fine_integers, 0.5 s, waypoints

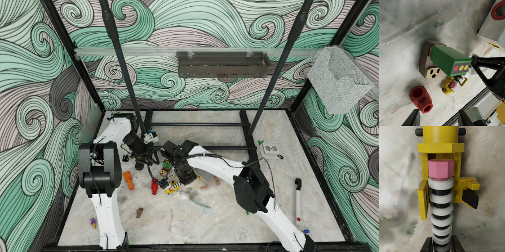R 293 85 33, 1 2 -100, 87 50 2, 17. L 346 221 97, -26 -53 -81, -14 -81 57, 38. Camera -52 74 844, 63 -1 -78, -1 -100 1
29344,8473,3297,-15732,-27134,-336,1667,34640,22063,9653,25191,-2818,-2855,3767

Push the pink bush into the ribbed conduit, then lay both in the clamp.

29149,8875,3497,-15700,-27341,-178,0,34624,22085,9735,25175,-2792,-2830,3806
